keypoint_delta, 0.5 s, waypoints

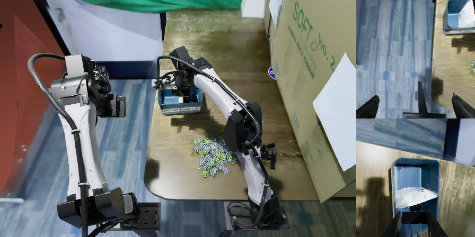R -27 682 625, -31 85 42, -6 -46 89, 31. L -237 545 416, -3 88 48, 100 2 3, 92. Camera 866, -2 82 57, 100 2 0

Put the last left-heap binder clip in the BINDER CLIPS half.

R546551570526500516524514488 L500500500500500500500500500
